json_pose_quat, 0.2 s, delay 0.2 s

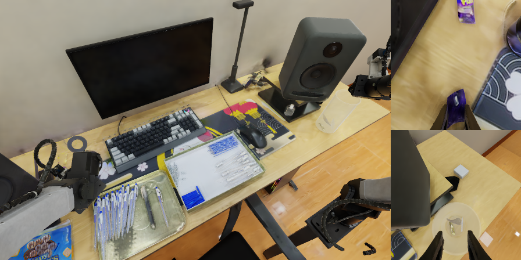R 260 -666 214, 54 -51 -67, -68 -73 1, 32. L 445 272 15, 49 25 -84, 49 -87 3, 22. Camera 53 77 644, 56 -30 -77, -48 -88 0
{"right": {"position": [0.260, -0.666, 0.214], "rotation": [0.151, 0.853, -0.332, 0.374], "gripper": 0.032}, "left": {"position": [0.445, 0.272, 0.015], "rotation": [0.058, -0.926, -0.247, -0.280], "gripper": 0.022}}

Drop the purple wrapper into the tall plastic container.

{"left": {"position": [0.448, 0.271, 0.029], "rotation": [0.045, -0.923, -0.250, -0.290], "gripper": 0.020}}
